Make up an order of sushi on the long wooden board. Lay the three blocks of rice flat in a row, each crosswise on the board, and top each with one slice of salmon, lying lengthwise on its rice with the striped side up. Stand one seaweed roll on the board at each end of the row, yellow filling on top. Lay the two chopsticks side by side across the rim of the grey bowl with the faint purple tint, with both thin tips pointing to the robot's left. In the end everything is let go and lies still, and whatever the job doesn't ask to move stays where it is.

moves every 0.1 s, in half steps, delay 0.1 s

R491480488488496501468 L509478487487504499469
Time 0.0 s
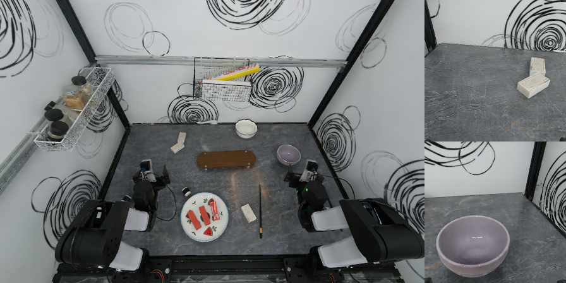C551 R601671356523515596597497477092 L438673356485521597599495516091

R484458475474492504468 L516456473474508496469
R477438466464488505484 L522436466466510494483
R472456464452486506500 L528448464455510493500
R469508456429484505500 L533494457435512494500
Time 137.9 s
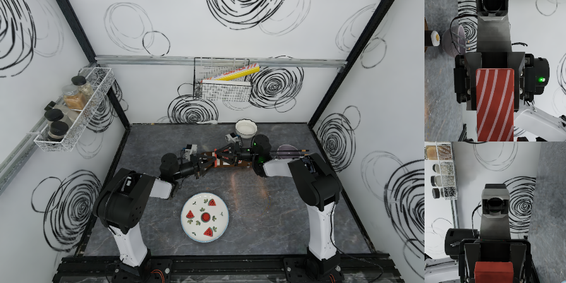C551 R504660364400499498499600499024 L504658356594501534500400501028

L500500498500500500492
L500498498500500500492
L500498498500500500492
R500500500500500500514
R500500500500500500514 L500500498
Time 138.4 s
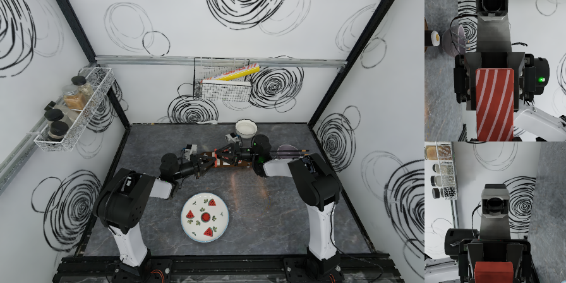C551 R504660364400499498499600499025 L504658356594501534500400501024

R500500500500500500510
L500498498
R516502500 L484498494
R531502501 L468498487
R551502500502502500500 L455504486499498502490
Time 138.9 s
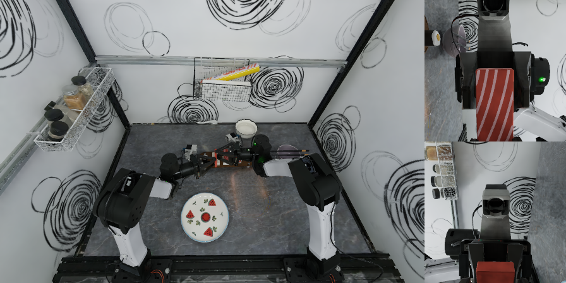C551 R505660364400499498499600499036 L504658356594501534501400502024

R562502493 L446502491499494504490
R566500486509512496514 L465504507496488517490
R567488481519522493514 L488510517493482529490
R567476481526532489507 L505518528491478539490
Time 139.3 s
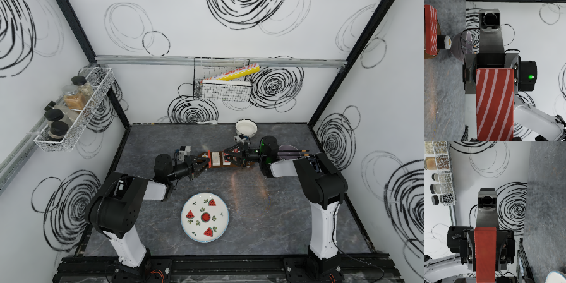C551 R516664365400501504501600496046 L497659356592506539504400506024

R567472489530536486500 L508524539489474546490
R569482497529540483500 L510532539488476550490
R570496499526542479500 L505538536487476555490
R572504499522542474500 L502540533487480557490
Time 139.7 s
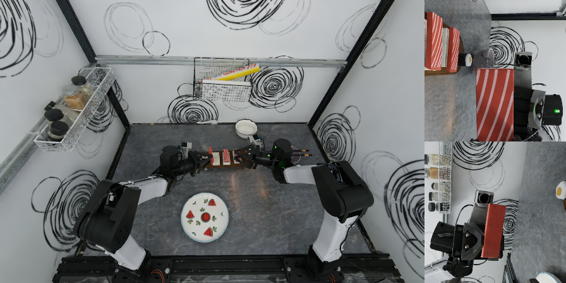C551 R527661363402506520508599509050 L500660361584525548522403512024

R572506499522540472500 L501536529488484559490
R572506499521540468500 L498532525488488561490
R573508496518538465500 L498534523489492563490
R575514494516536463500 L495544522487494563490
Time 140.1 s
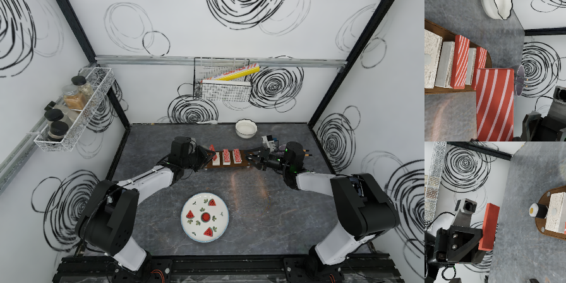C551 R538660364410514540523596517050 L503661367571547552545412518024

R577516493513534460500 L494556518483498564490
R576520491510532458500 L491560513483500566490
R576524489508532457500 L490554511483502566490
R577524487505530453500 L490548509485506564490
